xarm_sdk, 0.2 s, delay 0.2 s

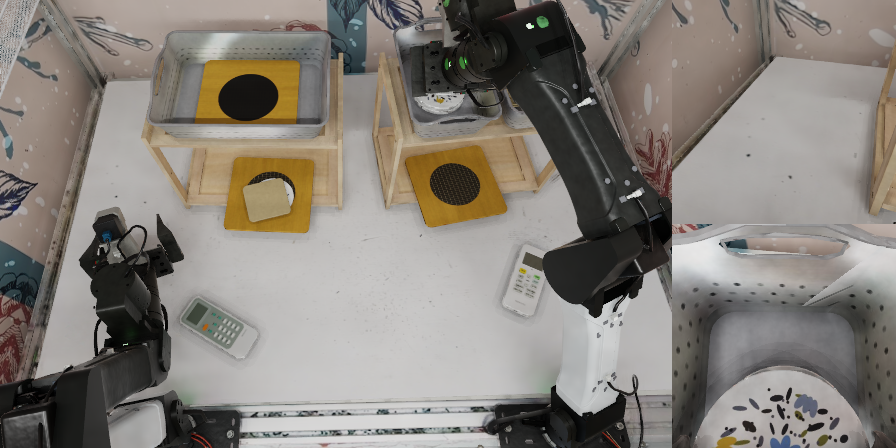R 495 -125 263, 59 5 -80, 9 -100 0, 81. L 312 389 109, 92 33 -21, 33 -94 -4, 93. Camera -23 50 808, 44 -1 -90, -2 -100 0
right.set_servo_cartesian([494.8, -125.0, 263.1, -180.0, -36.7, 5.0])
right.set_gripper_position(737)
left.set_servo_cartesian([311.9, 388.9, 109.0, -168.4, -77.9, 8.0])
left.set_gripper_position(850)

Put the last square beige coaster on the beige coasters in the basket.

right.set_servo_cartesian([489.3, -124.4, 298.8, -180.0, -41.7, 4.6])
right.set_gripper_position(850)
left.set_servo_cartesian([312.1, 388.8, 108.9, -168.3, -78.0, 7.9])
